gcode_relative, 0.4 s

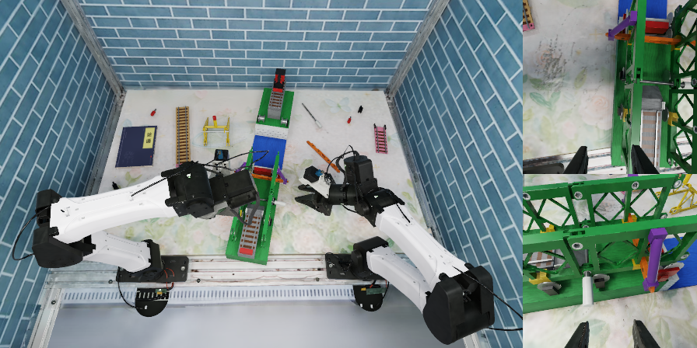R 185 -126 143, 27 80 -53, 94 -33 -2, 36. L 134 90 225, 47 -8 -88, -12 -99 2, 36. Camera -171 13 890, 49 -3 -87, -1 -100 2

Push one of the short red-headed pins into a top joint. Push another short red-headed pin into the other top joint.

T1 G91 G1 X34.9 Y-23.8 Z8.9 A-2.1 B1.1 C-9.0 S36.4
T2 G91 G1 X44.8 Y33.0 Z0.8 A-0.7 B1.8 C-0.2 S36.4
